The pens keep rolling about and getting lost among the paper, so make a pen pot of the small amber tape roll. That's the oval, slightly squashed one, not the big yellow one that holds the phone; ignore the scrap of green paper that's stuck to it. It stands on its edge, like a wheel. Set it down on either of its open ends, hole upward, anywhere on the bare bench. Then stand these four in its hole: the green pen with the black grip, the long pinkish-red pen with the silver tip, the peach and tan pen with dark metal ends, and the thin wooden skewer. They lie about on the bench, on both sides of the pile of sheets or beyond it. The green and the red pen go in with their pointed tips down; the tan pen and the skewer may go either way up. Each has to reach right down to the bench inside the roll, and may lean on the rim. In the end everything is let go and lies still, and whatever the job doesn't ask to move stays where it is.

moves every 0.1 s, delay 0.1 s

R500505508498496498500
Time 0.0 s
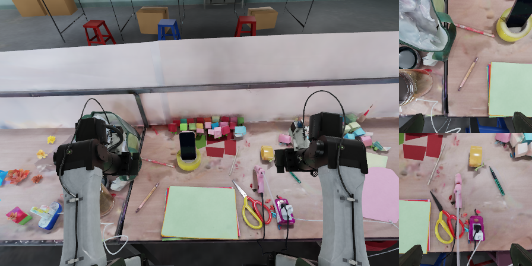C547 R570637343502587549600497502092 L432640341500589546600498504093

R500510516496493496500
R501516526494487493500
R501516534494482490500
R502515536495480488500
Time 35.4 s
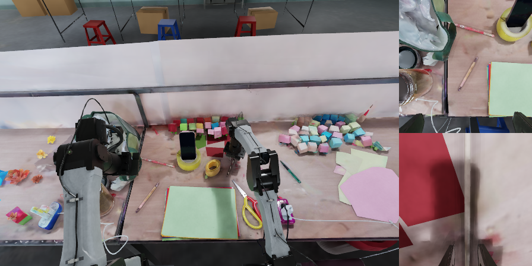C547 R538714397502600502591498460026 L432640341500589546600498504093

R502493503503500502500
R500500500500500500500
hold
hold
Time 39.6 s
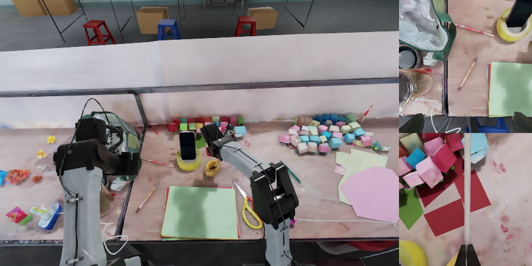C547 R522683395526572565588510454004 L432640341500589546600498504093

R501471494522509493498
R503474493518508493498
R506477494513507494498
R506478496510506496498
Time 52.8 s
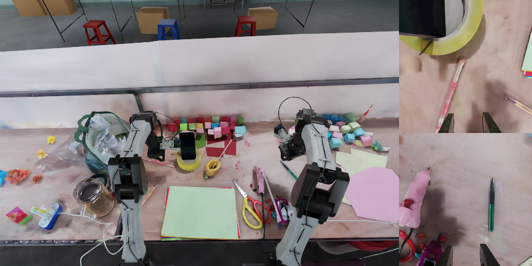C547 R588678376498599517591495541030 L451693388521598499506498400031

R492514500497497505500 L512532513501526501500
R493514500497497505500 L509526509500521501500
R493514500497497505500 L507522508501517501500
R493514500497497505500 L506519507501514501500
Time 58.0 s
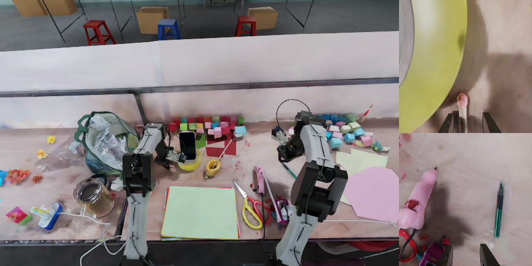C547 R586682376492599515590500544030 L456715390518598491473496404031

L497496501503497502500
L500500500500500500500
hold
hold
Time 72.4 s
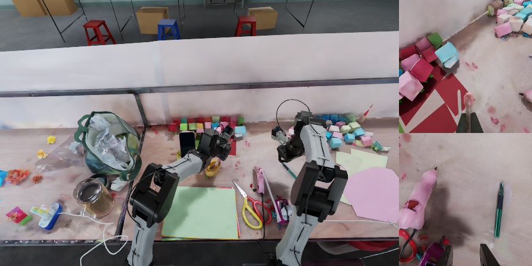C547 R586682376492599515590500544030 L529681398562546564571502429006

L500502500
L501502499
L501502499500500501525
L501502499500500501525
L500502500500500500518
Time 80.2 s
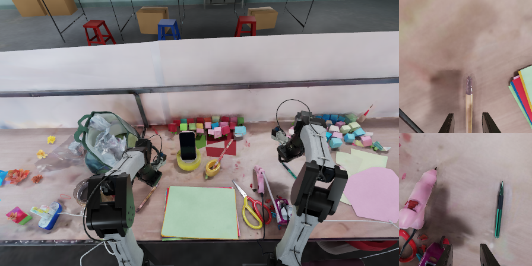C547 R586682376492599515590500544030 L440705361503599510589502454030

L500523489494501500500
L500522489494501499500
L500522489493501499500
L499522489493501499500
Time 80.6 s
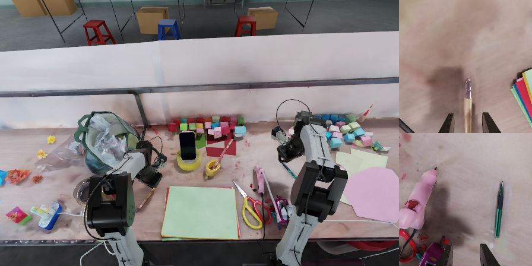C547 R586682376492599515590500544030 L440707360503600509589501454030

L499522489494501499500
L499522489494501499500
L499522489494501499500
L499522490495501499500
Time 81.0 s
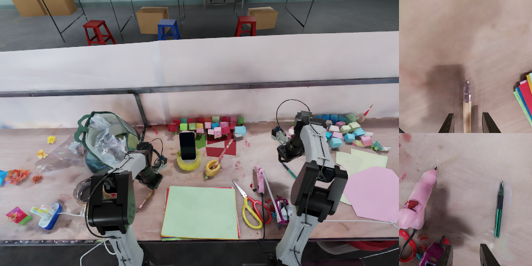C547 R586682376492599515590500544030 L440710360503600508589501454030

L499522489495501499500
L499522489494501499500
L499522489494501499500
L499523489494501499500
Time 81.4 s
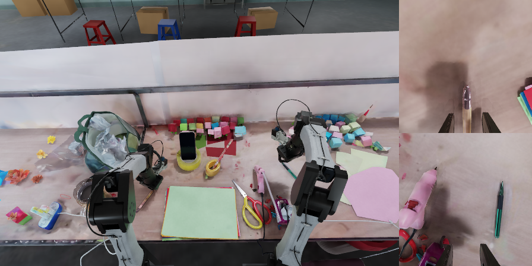C547 R586682376492599515590500544030 L440713360503600507589501454030

L499522488494501499500
L499521488493501499500
L499521487493501499500
L499522487493501499500
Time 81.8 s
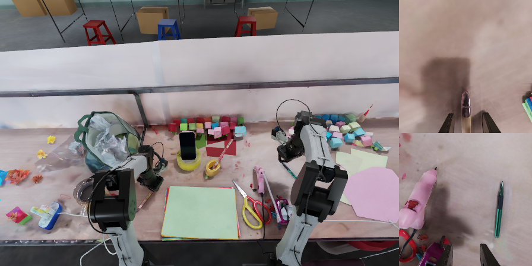C547 R586682376492599515590500544030 L440715359503600506589500454030

L499521487493501499500
L500500500500500500500
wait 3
L500501500500500500492
L500501500500500500492
L500501500500500500483
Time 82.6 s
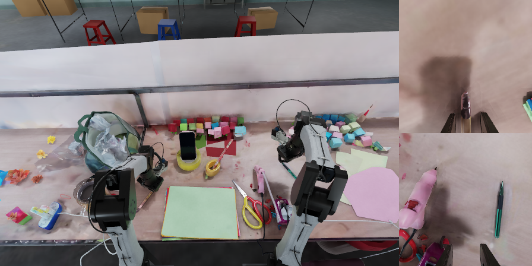C547 R586682376492599515590500544030 L440715359503600506589500454025

L500501500500500500485
L500501500500500500489
L500501500500500500492
L500501499500500500493
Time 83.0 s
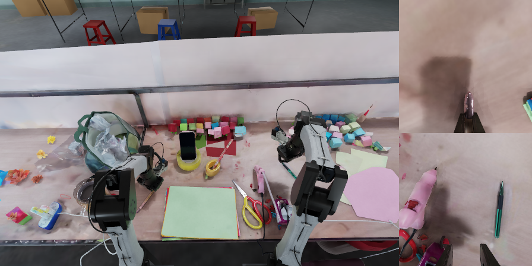C547 R586682376492599515590500544030 L440715359503600506589500454008

L500501499500500500495
L500501499499500500495
L502488503501500500493
L503474507503501499493
L517458516509502496493
L531446525516503493493
L542450525518503489493
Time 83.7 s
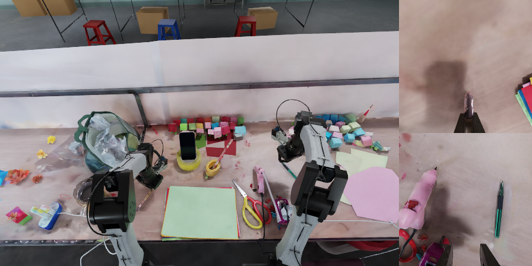C547 R586682376492599515590500544030 L441709361503600509588501453009

L547462520515504487493
L545473516513503486493
L546477514511503486493
L547477511511504485493
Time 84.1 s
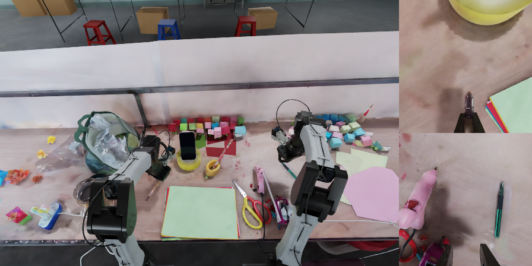C547 R586682376492599515590500544030 L453699368512596526586502449009

L548478509511504485493
L547479507510504486493
L546480504508504486493
L544481504508504487493
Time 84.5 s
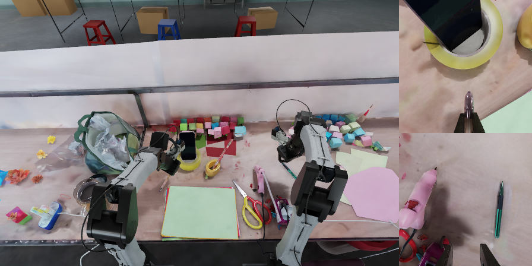C547 R586682376492599515590500544030 L467691375525588540584502446009

L531487500504503490493
L536481503506504488493
L545472510511505486493
L552471512512506485493
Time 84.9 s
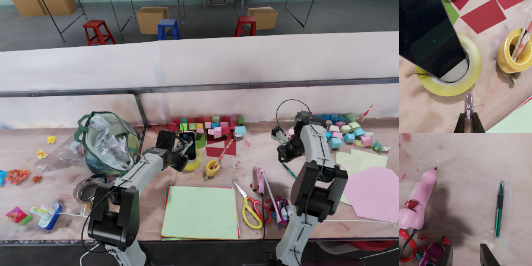C547 R586682376492599515590500544030 L478686380534580549582500443009

L550475509509506486493
L545479510508505487493
L532486507505503490493
L533488508504504491493
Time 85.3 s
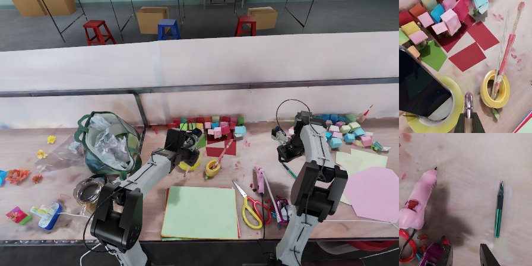C547 R586682376492599515590500544030 L492677385546567559579500439009

L537490511505504490493
L545487513508506489493
L548489512508506488493
L545492511507506489493
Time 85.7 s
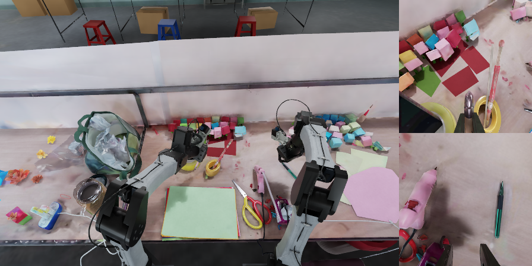C547 R586682376492599515590500544030 L503672390554555564577500436009

L539495509506506490493
L529499506503505493493
L525502505502504494493
L524503505503504494493
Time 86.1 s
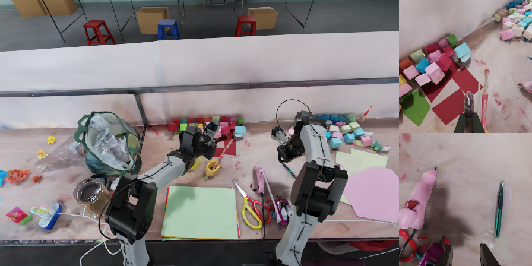C547 R586682376492599515590500544030 L513669393560543567574500433009

L524504505503504494493
L520507503501504496493
L517509501499504497493
L516508501500503497493
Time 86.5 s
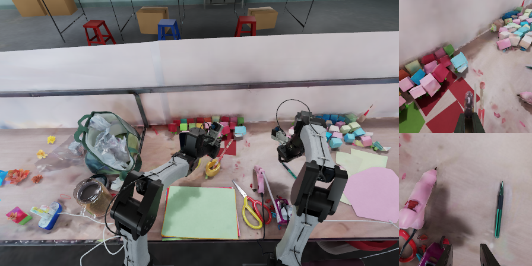C547 R586682376492599515590500544030 L517669395563537568573500432009

L514506501500503497493
L509505500499503499493
L503505499
L500503500499501500493
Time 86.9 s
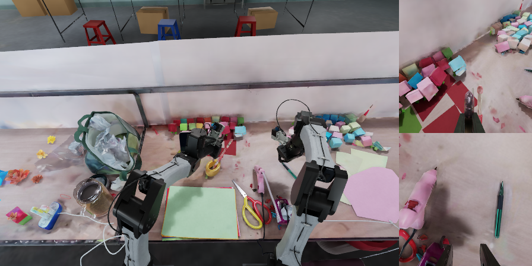C547 R586682376492599515590500544030 L519669395565534568573500431009

L500503499
L502504498
L502504498
L502504498
L502504498
L502504498
L502504498
L502504498
L502503498
L502503498
L501503499
L501504499
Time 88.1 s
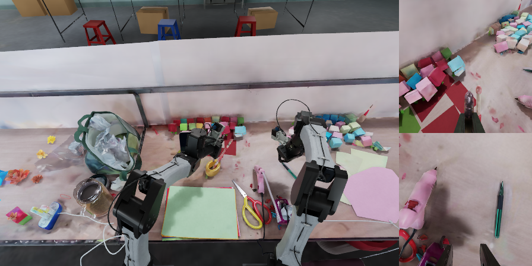C547 R586682376492599515590500544030 L520669395565534568572500430009

L501503499
L501503499
L501503499
L501504499
L501503499
L500503500
L500503500
L500503500
L501503499
L501503499
L501503500
L500503500
L500503500
L500503500
L500506499
L499509499498500501493
L499511499
L498513499
L497516498
L497518498
L496519499497500502493
L496519500497500502493
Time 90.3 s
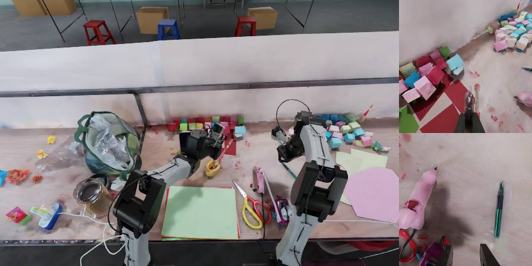C547 R586682376492599515590500544030 L519671394566534567572499430009

L495519500
L494520500497500501493
L494520500
L494519501
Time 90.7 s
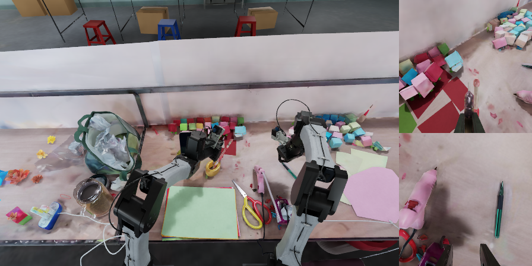C547 R586682376492599515590500544030 L519673394566535566571499430009

L494519500
L494520500498499502493
L494519500498499502493
L494519501498499502493
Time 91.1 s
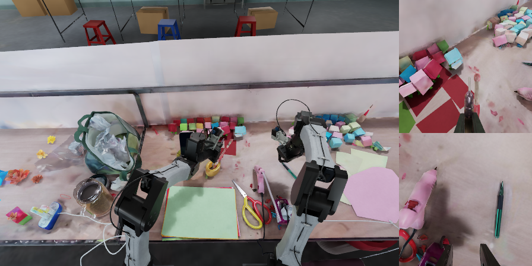C547 R586682376492599515590500544030 L519676394566536566571498430009

L494519501498499502493
L494519501498499502493
L493519502498499503493
L493519502497499503493
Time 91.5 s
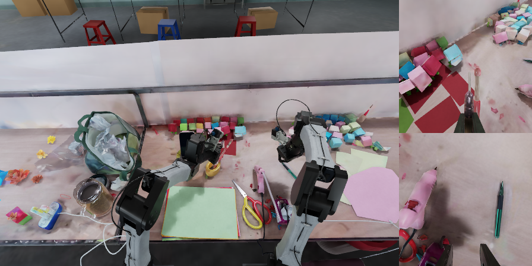C547 R586682376492599515590500544030 L519678394566537565571498430009

L493518502498499503493
L493519501497499504493
L493520501497499504493
L493520501497499504493
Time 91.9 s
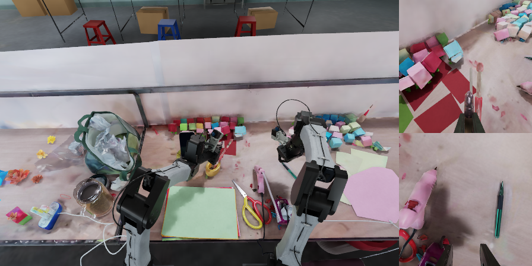C547 R586682376492599515590500544030 L518681394565539565571497430009

L492520501498499504493
L492521501497499504493
L492521501497499504493
L492522501497499504493
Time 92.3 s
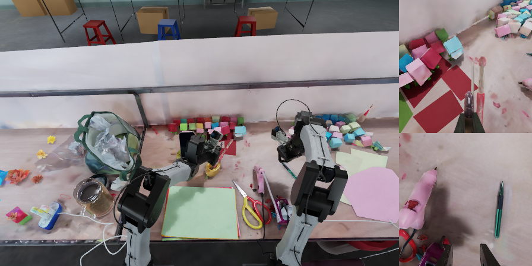C547 R586682376492599515590500544030 L518683394565540565571497430009

L493521500497499504493
L493521500497499504493
L492521500497499505493
L492523501497499505493
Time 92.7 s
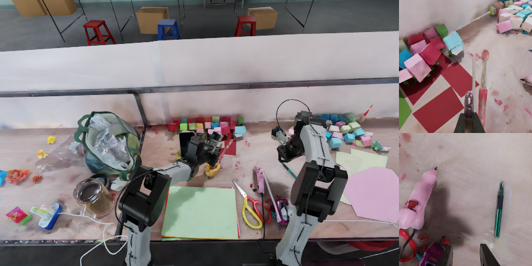C547 R586682376492599515590500544030 L517686394564543564571497430009

L493521501497499505493
L494520503498499505493
L496518505499499504493
L496519505499499505493
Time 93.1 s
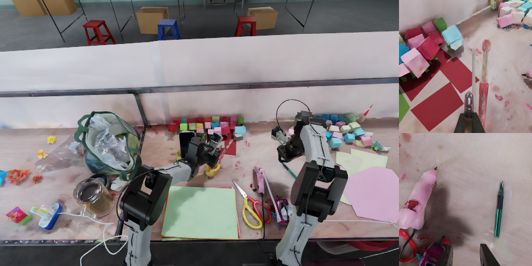C547 R586682376492599515590500544030 L517688394564544563571498430009

L496522505498499505493
L500500500500500500493
L500500500
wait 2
L499501500500500500523
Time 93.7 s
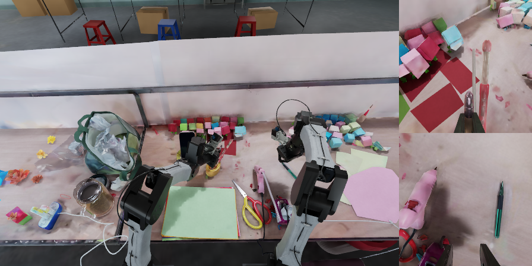C547 R586682376492599515590500544030 L517688394564544563571498430009

L500501500500500500523
L500501500500500500516
hold
hold
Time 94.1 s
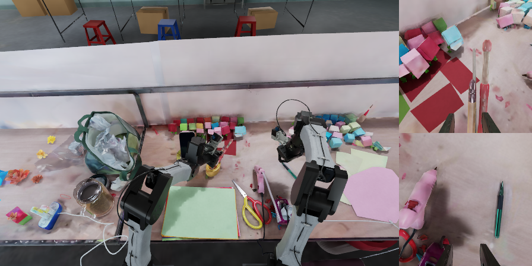C547 R586682376492599515590500544030 L517688394564544563571498430030

hold
R509510497499500500500 L490497492
R519521494498501500500 L480492485501500500500
R527531491497500501500 L471484480500498501500
R532536487495500502500 L467468482502497500500
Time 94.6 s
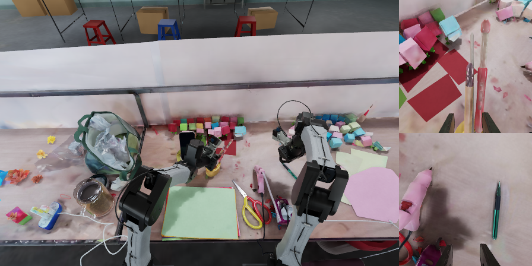C547 R588684376493599516590499544030 L514691390563548561571496430030

R532539487495499502500 L467460483503497500500
R521529490497498502500 L476470487503499500500
R521527490498498502500 L475475489501497501500
R524527490 L472478489498495502500
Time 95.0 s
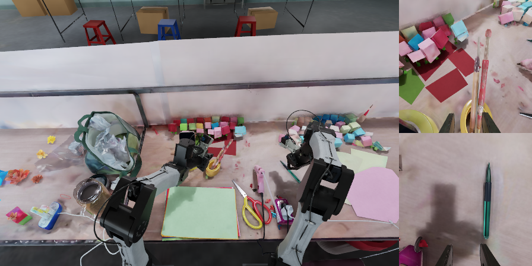C547 R599693373493599513591501542030 L505682385561548563574496432030

R530532487 L466472489498492502500
R522528487498498502500 L474471494501493501500
R513526490498498502500 L473469496501492501500
R506524494499497502500 L470470497499490502500
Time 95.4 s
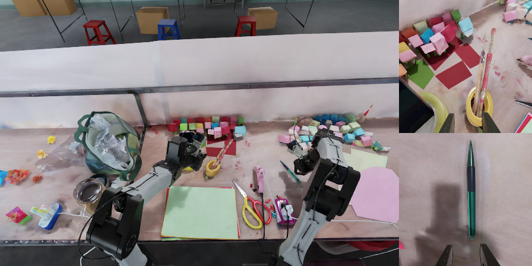C547 R608700371493599513591501542030 L497676381557552563577494436030

R504526494499498502500 L465462499500488501500
R503525492498499503500 L463453500503487501500
R501520492498499503500 L461449500503486501500
R499516494498499503500 L461452498502486502500
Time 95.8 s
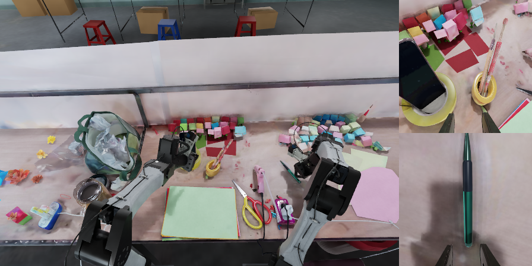C547 R609706371493599514590500543030 L487672377549560563582492444030

R498507498499499502500 L460455496502485502500
R498501500500500501500 L460457494502485502500
R498496503501500500500 L459458493501486502500
R498496502 L459457492502486502500
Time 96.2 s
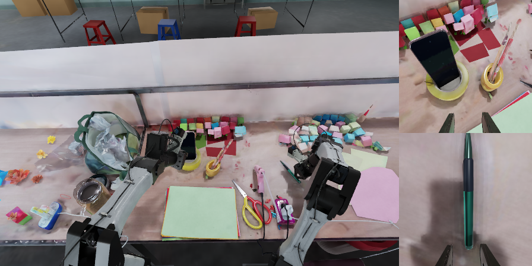C547 R609707370493599513590501544030 L475663372539566565589491456030

R499496502 L459458491502486503500
R500496502 L460459489502486503500
R500496502 L460459489502486504500
R500496502 L459460488502486504500
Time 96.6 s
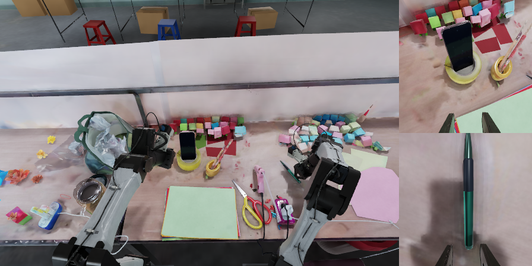C547 R609707370493599513590501544030 L464656367530570565594492466030

R500496501 L459462488502487504500
R500496501 L459463486502487505500
R500496501 L460464485501487505500
R500496502 L460464484501488506500
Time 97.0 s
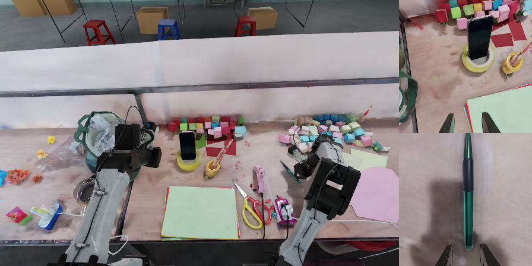C547 R609707370493599513590501544030 L453649361520575563597493478030

R500496502 L458466484501487507500
R500496502 L459470485500488507500
R500496502 L462475487499489507500
R500496502 L470480492500492506500
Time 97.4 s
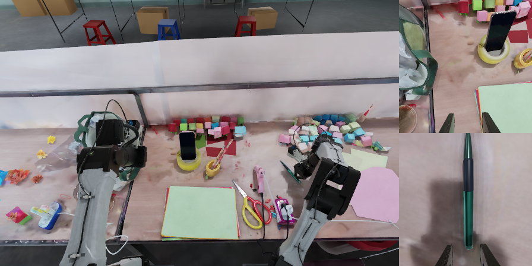C547 R609707370493599513590501544030 L441642355509579561600495492030

R500496501 L475485495499493506500
R500496501 L478489495498494505500
R500496502 L479489496499495505500
R500496502 L481489496500495505500
